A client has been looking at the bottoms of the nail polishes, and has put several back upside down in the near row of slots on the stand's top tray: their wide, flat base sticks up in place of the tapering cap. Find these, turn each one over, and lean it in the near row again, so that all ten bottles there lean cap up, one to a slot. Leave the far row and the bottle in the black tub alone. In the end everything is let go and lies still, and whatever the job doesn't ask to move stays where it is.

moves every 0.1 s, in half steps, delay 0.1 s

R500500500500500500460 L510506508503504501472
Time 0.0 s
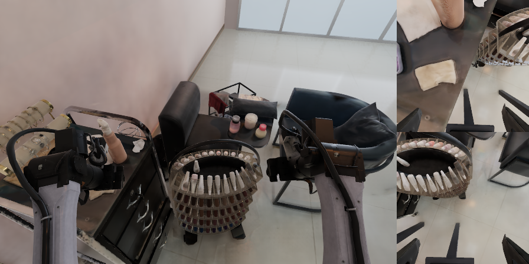C546 R563634337499586550600497506092 L427635331499591541600499505092

R500500500500500500460 L517512515507506503472
R500500500500500500471 L541524533516514506487
R500500500500500500489 L561528542524518508500
R500500500500500500495 L589542549533522507500
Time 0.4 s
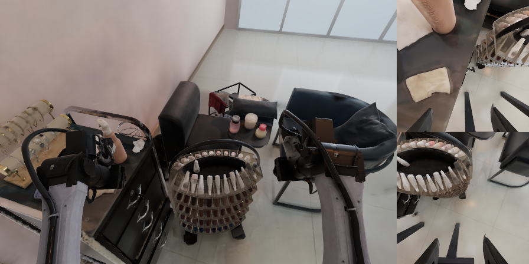C546 R563634337499586550600497506045 L432640336501589545600500498065

L605556555539522505500
L616568558538518499500
L618574557536514496500
L618574559532508491500
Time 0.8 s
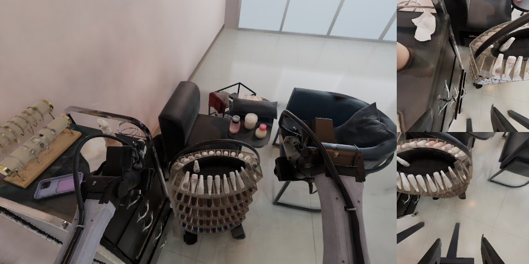C546 R563634337499586550600497506042 L452651348509576564598506480065

L616576558528506489500
L614580564525502486500
L615590566521498484500
L611594561518496484500
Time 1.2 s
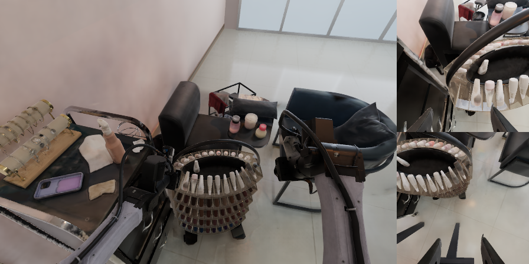C546 R563634337499586550600497506042 L474663360520559578596504472065

L608594556517494482500
L572588537506492487500
L538582521494492494500
L509552511494490499500
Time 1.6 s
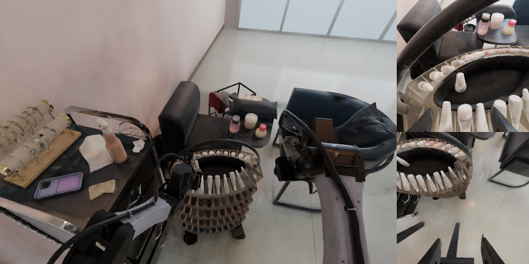C546 R563634337499586550600497506042 L491679368525551582596500471065

L505526508497492499500
L504506507
L504496507
L506494506
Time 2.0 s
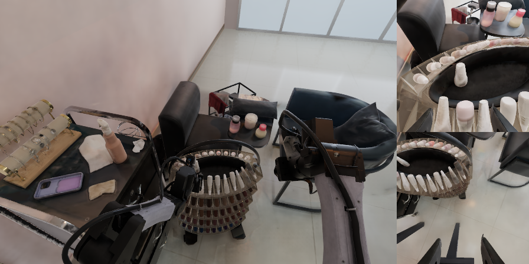C546 R563634337499586550600497506042 L491685369522554581596500474065

L507492507
L507492507
L507492507
L507490507
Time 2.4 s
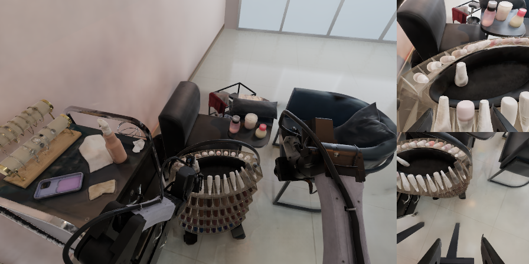C546 R563634337499586550600497506042 L491685369521555581597500474065

L507488507504500495500
L504488507
L503490505
L503492505
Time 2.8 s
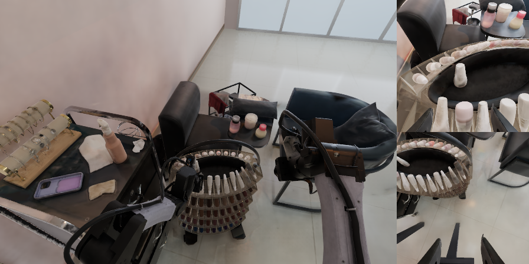C546 R563634337499586550600497506042 L492685369522554581597499475065

L503492505
L502494503
hold
hold
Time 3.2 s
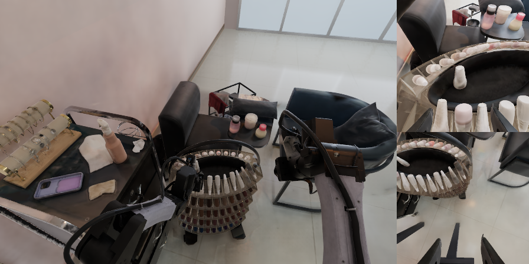C546 R563634337499586550600497506042 L492684370522553582597499475065

hold
L502504506500500500472
L506508513498500501472
L505520511497500502488
L502528506493500504500
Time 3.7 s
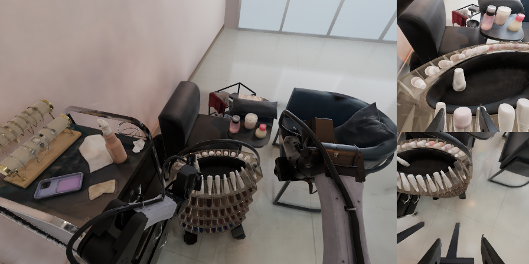C546 R563634337499586550600497506042 L493684371522553582597499475038

L500538500492500505500
L501538502492500505500
L500542500492500505500
L498540501492500505500
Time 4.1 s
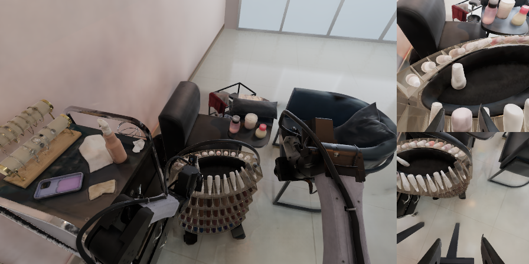C546 R563634337499586550600497506042 L493690372521556580597500475038

L498532501493500504500
L499526503495500503500
L500516500
L500510500
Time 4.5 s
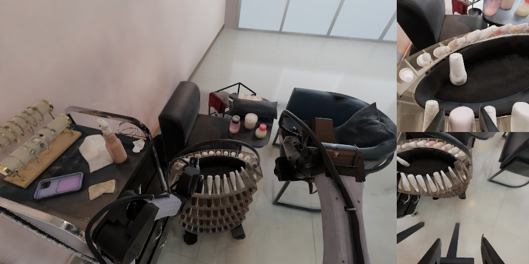C546 R563634337499586550600497506042 L494695372520560578597501475038

L497504499
hold
hold
L499504498
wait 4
L500502500498500501477
L500502500498500501477
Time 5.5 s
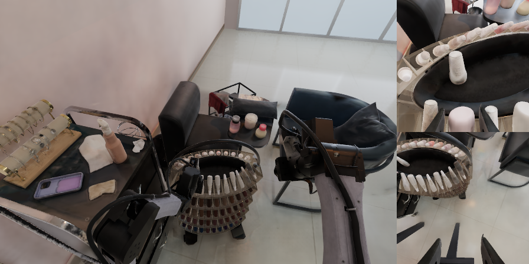C546 R563634337499586550600497506042 L494695372520560578597501475032

L500502500498500501488
L500502500498500501489
L500502500498500501489
L500492500502500499490
L500482500503500498490
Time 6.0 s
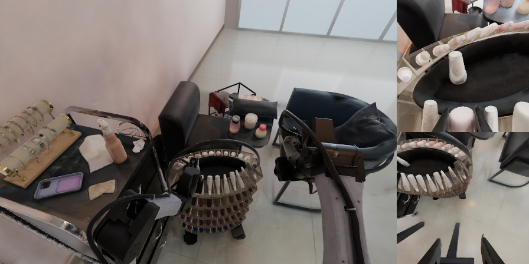C546 R563634337499586550600497506042 L494695372520560577597501475027

L501454502511500495490
L502426503516500492490
L510386489522510497490
L519352474529518505490
R490506507498496501500 L533342438533540529490
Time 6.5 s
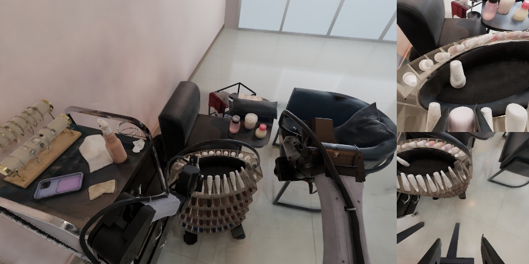C546 R563634337499586550600497506042 L494688372521556580596501473027

R480510513496490505500 L545352404534558549490
R457526526490480511500 L543376376537576571490
R430538536487468516500 L535400360541584585490
R394554543483454525500 L527448365548592595490
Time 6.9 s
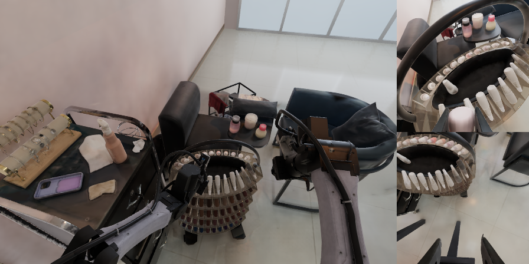C546 R561637340496589546599499511042 L501664357533550580582527449027

R370564546481444529500 L523482378553596599490
R349574536475438535500 L516534404557598602490
R340578526472438537500 L514564422561600601490
R338578508471440540500 L513590439568602594490
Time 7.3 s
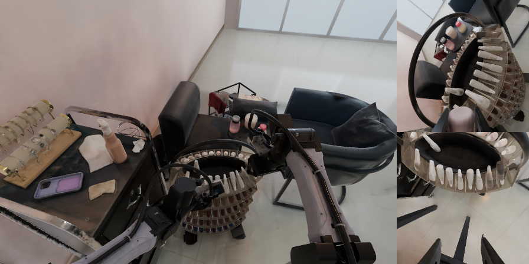C546 R541649347474592529592515537042 L505661340547550573529569434027

R336574494471442540500 L511602447574602588490
R339570476471444540500 L503596450568592575490
R342568467469446540500 L498594449560580566490
R364558460471456536500 L498570456545562547490
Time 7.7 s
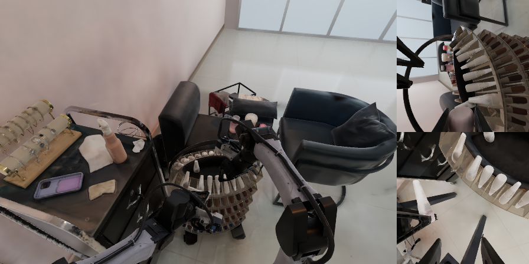C546 R517663347454589502573537557042 L507675333559548565471588462027

R384546461476462532500 L498550463532546534490
R417524468484474527500 L497530473519530521490
R440512474488482522500 L496520479512518511490
R463504484492490517500 L494516483506510506490
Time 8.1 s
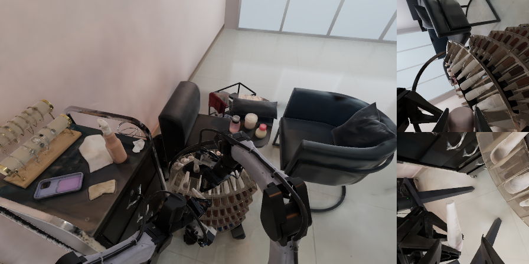C546 R501672342446582482557552563042 L507681329565548559451586485027

R476500489496494512500 L492518484501506504490
R481500493497496509500 L491518487
R484500494497496507500 L491516487
R486500493497496507500 L493512490
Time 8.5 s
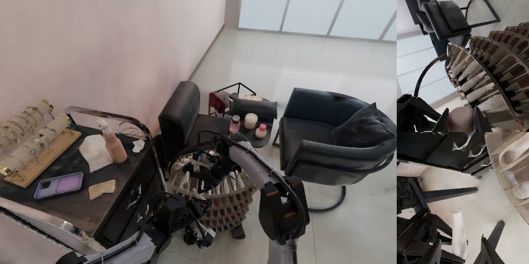C546 R499672341443580479554555564042 L507682329566548558449585487027

R486500493497496507500 L496504493
R488500496497498507500 L496498498
R493500497 L497496499
R496500498 L500494500
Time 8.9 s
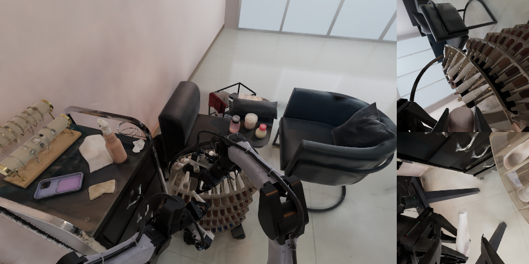C546 R498672340442578478552557564042 L506684327566550557448584487027

L500496500
hold
hold
hold
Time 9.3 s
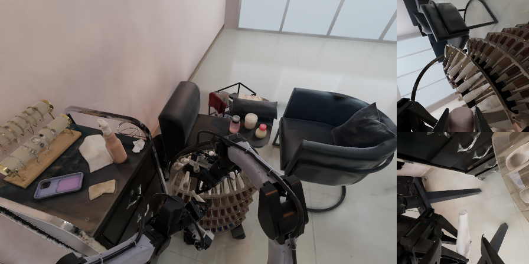C546 R498672340441577478551558564042 L506683327566549557448585487027

R493510497
R486520497
R478528493499498498500
R474530493
R478526493495500496494
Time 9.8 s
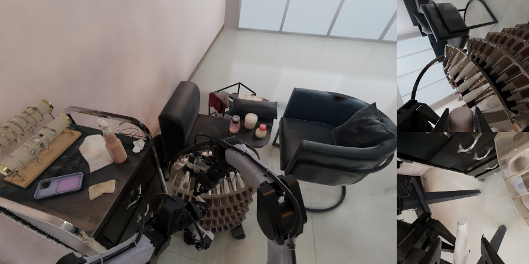C546 R495675340441577478549557566042 L506683327566549557448585487027

R486520493494502494494
R494512499495504496490
R498506501498504497493
R502502503
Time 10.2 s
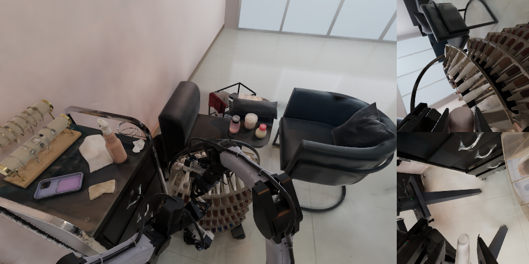C546 R492678338442577476549557566032 L506683327566549557448585487027

hold
hold
hold
R503502501499504498493
R504502502499502498493
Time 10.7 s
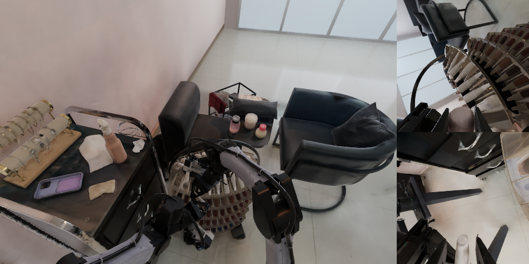C546 R492678338442578476549558565029 L506683327566549557448585487027

R503500501
hold
hold
hold
R501500502502500499483
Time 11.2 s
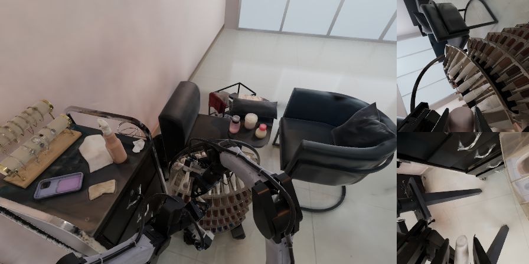C546 R492679338442578476550558565024 L506683327566549557448585487027

R502500503502500499483
R501498502500500500493
R501498502500500500493
R499498503503500501493
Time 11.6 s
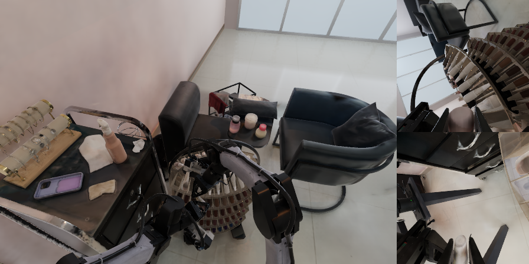C546 R492679339442578476550557565015 L506683327566549557448585487027

hold
hold
L500500500500500500517
L500500500500500500517
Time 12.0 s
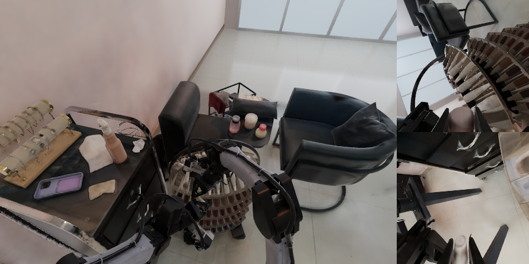C546 R492679339442578476550557565015 L506683327566549557448585487029

L500500500500500500511
hold
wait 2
L494494494
L486490490
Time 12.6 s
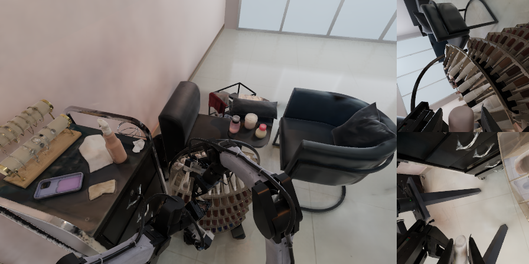C546 R492679339443578476551557565015 L506683327566549557448585488042

L465480480496496498500
L448476472490494499500
R499500506507504496490 L420460488472474494500
R499504510512506490490 L403446508458456487500
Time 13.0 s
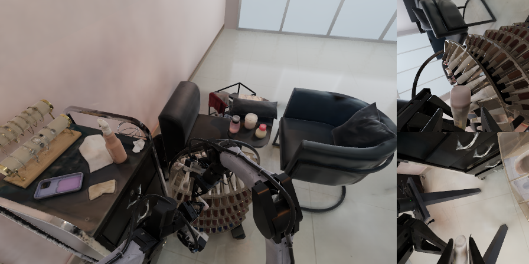C546 R492679339442578477551557565015 L498680324563552558448584481042

R500506526531518478490 L394420521451438477500
R500502536546530468490 L395396523451430470500
R502494558562556464490 L411406506458436468500
R507492577571580463490 L427420495466442470500
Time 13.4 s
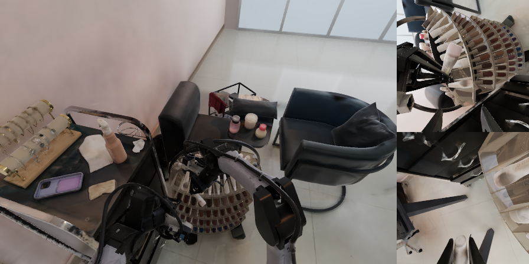C546 R489681345447585498560538571015 L478672325546567558466574442042

R518496586569606474490 L456440491476460475500
R527502592567624485490 L474452493485472481500
R538504592562632503490 L490466499492484488500
R543500591561634517490 L498474501497492492500
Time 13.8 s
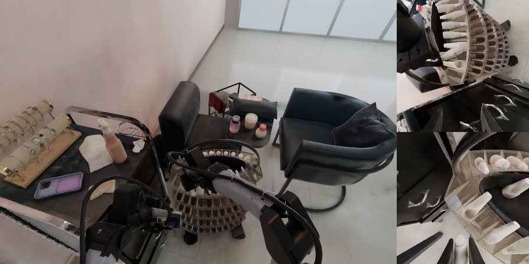C546 R483679358463577552588510547015 L470665323539571558488567426042

R549516568546610515490 L502478503499496496500
R551550545528584506490 L502478503
R547560522511554495490 L502478503
R535546510505534492490 L503478505
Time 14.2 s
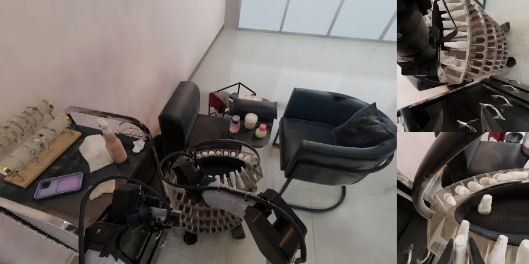C546 R486681369490559580599512504015 L470664323539571558491566425042

R524522504504520495490 L502484503
R516512502504512495490 L501494502
R512512500502508496490
R509512499501508494490
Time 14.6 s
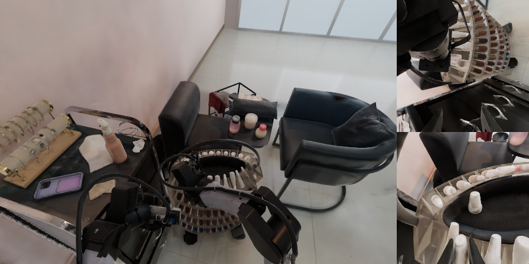C546 R488684370497559581599512495015 L470662323539571559492567426042

R509514499501506494490
R509512499501506494490
R508512497501504494490
R506508498
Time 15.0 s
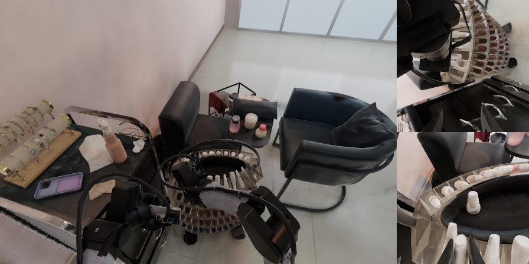C546 R489685371499558581599510494015 L470662323539571559492566426042

R502506499
hold
hold
hold
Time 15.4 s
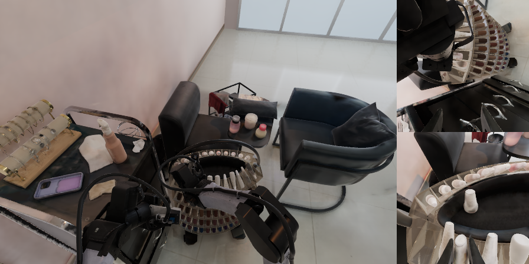C546 R490686370501558581599509493015 L470662323539571559492566426042

hold
R498508501
R497516502498500497490
R498528501494500494490
R498534501493500493490
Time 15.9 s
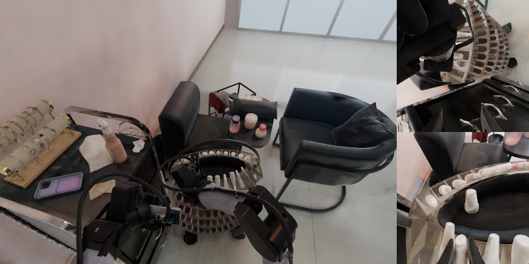C546 R489687371501558581599508493015 L470662323539571559492566426042

R503528505494500494490
R505524508495502496490
R504518509495502496490
R504516509
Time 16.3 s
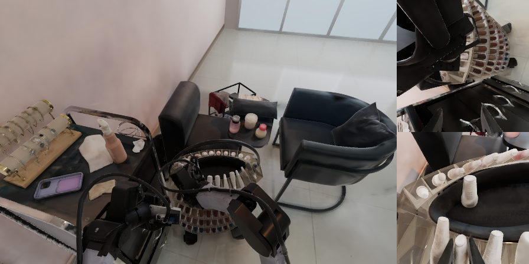C546 R490694370504561579600504492015 L470662323539571559492566426042

R502506511
R500498512500502500490
R499498510
R498496511
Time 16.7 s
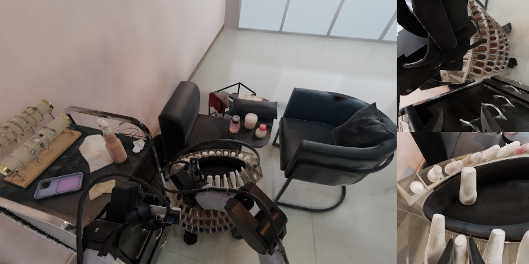C546 R490696370505562578600502492015 L470662323539571559492566426042

R498496511498500501514
R498496511499500503509
R497496509499500503505
R494492509
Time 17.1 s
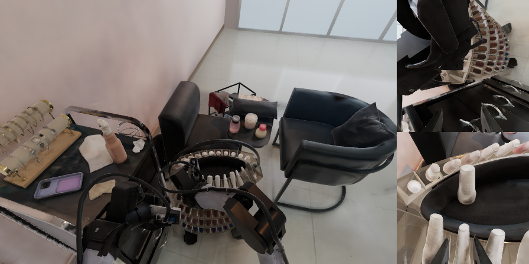C546 R490697370506562578600501491024 L470662323539571559492566426042

R493490507
R496494505
hold
R498486497501498502500
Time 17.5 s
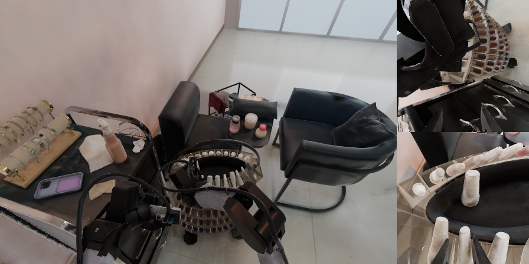C546 R489696371505562578600503492023 L470662323539571559492566426042

R496474493502498503500
R503440491508498509500
R510404489515496516500
R560392490517484515500
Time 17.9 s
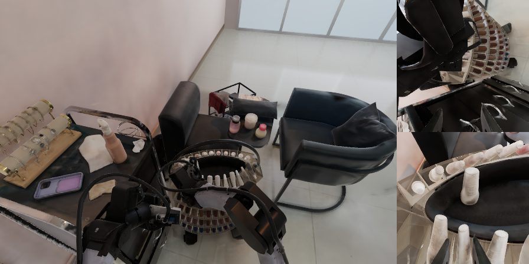C546 R489694370503562578600504493023 L470662323539571559492566426042

R610410490514472507500
R655450492512462492540
R658478490512452482540
R646492481519446474519
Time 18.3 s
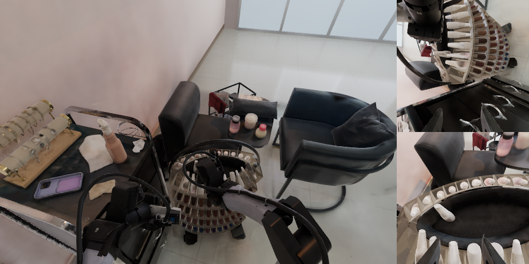C546 R510679372494554584599512499053 L470662323539571559492566426042

R633494480524444470500
R583516481515448471500
R538536482504456476500
R495542482496464483500
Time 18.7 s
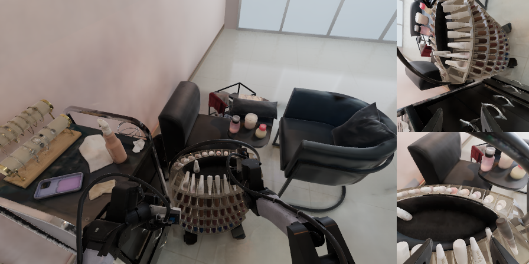C546 R536678373487547588599500514063 L470662323539571559492566426042

R485544484493474490500
R487536484494484494500
R493524486497490495500
R496516486498494497500
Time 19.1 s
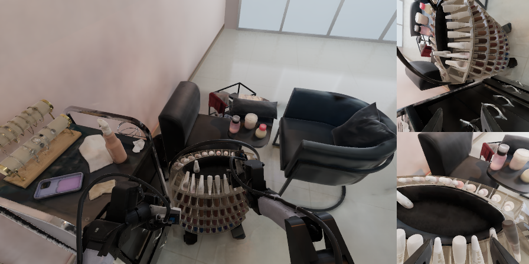C546 R535682372480549585597496525063 L470662323539571559492566426042

R496516486
R496514486
R497514485
R497512488
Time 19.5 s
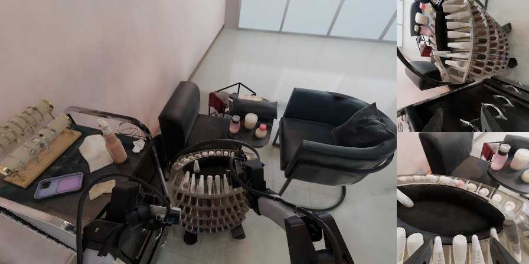C546 R535683372479550584596496526063 L470662323539571559492566426042

R497506492
R498500497
hold
hold
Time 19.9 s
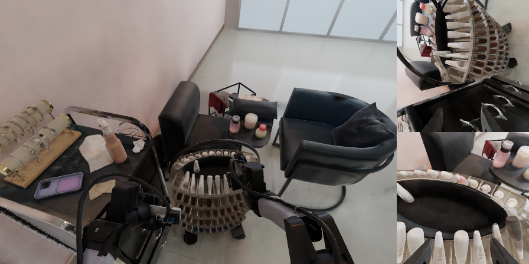C546 R535685371478551584596495528063 L470662323539571559492566426042

hold
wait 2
R496502501500498500468
R492506503497498499468
R492518505494498499485
